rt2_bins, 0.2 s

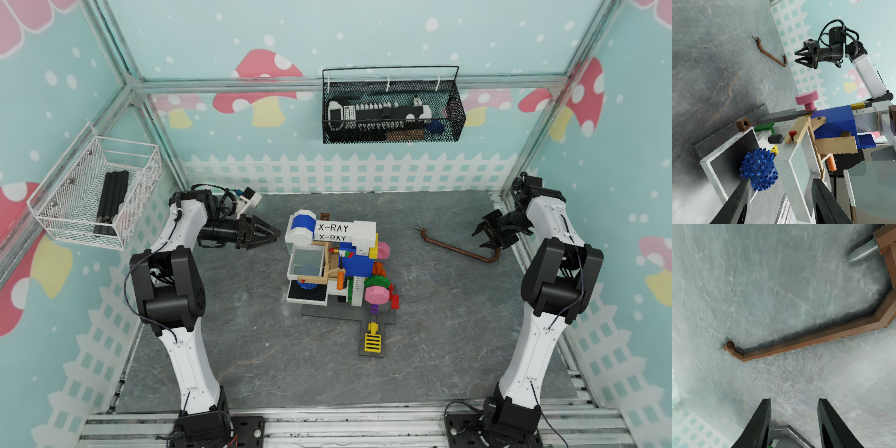R 473 -381 96, 26 33 -91, -79 -48 -39, 36. L 402 199 209, 9 -94 -32, -36 -33 87, 47. Camera -121 48 892, 63 -1 -77, -1 -100 0

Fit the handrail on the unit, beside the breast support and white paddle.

0 130 125 128 123 142 101 162 128 128 128 128 128 128 126
